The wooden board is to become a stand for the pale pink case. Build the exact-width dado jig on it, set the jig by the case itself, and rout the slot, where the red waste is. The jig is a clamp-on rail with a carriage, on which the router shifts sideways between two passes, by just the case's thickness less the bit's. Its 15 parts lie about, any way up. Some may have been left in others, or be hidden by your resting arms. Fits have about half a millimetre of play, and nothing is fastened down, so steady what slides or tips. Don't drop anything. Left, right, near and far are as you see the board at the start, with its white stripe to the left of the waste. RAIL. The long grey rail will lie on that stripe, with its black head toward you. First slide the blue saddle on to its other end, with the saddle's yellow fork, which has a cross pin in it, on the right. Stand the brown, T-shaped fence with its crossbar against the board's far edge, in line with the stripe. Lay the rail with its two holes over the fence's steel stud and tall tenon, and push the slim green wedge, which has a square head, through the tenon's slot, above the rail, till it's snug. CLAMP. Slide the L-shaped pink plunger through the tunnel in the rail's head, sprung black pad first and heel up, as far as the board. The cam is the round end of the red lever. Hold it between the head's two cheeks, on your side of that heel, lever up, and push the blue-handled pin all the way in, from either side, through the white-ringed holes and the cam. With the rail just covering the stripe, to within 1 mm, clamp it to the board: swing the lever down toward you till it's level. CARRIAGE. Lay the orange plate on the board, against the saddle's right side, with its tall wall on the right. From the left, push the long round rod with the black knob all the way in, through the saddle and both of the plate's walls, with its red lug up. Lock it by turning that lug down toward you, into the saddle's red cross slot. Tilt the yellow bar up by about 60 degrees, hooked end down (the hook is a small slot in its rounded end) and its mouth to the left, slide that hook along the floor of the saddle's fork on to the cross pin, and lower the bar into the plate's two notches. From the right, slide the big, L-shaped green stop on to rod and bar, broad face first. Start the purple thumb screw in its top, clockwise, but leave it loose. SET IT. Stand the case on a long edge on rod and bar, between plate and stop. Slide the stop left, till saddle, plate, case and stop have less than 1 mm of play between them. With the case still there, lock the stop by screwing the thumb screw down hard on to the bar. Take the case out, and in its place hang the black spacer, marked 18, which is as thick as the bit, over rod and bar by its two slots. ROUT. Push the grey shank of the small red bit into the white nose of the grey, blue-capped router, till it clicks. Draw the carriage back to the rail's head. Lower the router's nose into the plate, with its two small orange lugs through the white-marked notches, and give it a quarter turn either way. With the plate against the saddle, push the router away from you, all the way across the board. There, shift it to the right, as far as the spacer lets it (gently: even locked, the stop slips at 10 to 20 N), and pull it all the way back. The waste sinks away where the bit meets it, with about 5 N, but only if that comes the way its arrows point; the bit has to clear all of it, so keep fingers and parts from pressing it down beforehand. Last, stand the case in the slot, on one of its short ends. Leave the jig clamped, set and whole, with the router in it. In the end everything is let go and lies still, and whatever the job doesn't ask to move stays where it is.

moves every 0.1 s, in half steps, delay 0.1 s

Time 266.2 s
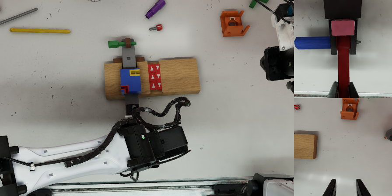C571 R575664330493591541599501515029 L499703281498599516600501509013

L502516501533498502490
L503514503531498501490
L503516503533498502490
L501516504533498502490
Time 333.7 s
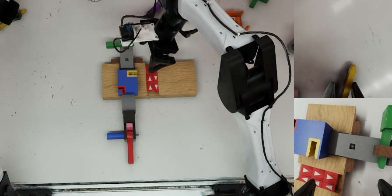C571 R505700347460588475476517596091 L410711387517593531587500451022

L499500502500500500495
L499500502500500500495
L499500502500500500495
L500500500500500500495
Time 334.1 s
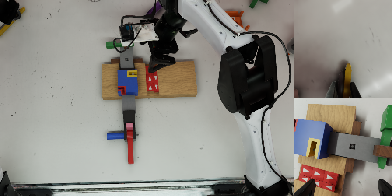C571 R505700347460588475476517596091 L410711387517593532587501451017

L500500500500500500495
L500502500500500500495
L500502500500500500508
hold
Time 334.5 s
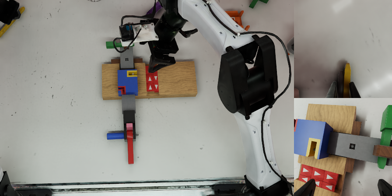C571 R505700347460588475476517596091 L410711387517593532587501451016

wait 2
L505500497
L511500493
L521500487500502500500
L530498480
L550498469500506500500
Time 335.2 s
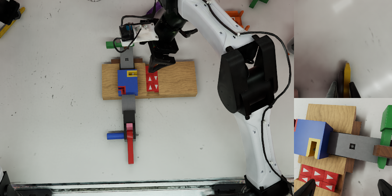C571 R505700347460588475476517596091 L410711387517593532587501451016

L566498459498506499500
L575498453498508499500
L575498453498506499500
L571496454498506500500
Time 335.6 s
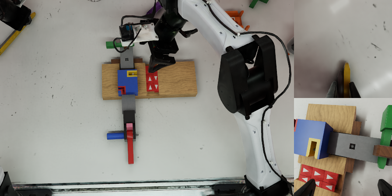C571 R505700347460588475476517596091 L420711382518593531585501447016

L567496455500504500500
L567496455500504500500
L561496456500504500500
L544496469
